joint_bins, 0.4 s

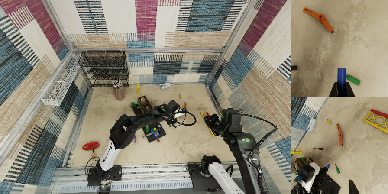R joints 0 39 56 -58 -1 50, 217 -305 256, 73 0 -68, -52 -64 -56, 24. L joints -55 123 100 -30 0 25, 322 -149 103, 33 -48 -82, -94 -24 -24, 11. Camera -111 61 889, 62 -2 -78, -3 -100 0

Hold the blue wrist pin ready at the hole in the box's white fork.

128 128 128 128 128 128 69 135 109 113 125 129 152 0
